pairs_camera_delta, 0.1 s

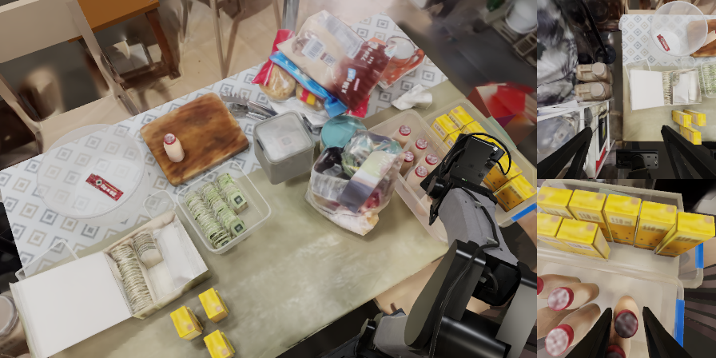R 393 24 823, 46 1 89, 64 69 -34, 42. L -402 218 475, -23 2 97, 87 -44 22, 92. Camera 828, 0 -44 -90

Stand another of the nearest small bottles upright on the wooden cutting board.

R: position x=+0 y=+0 z=+1 rotation rx=-0.5 ry=-0.1 rz=+0.0 grip=-7 | L: position x=+0 y=+0 z=+0
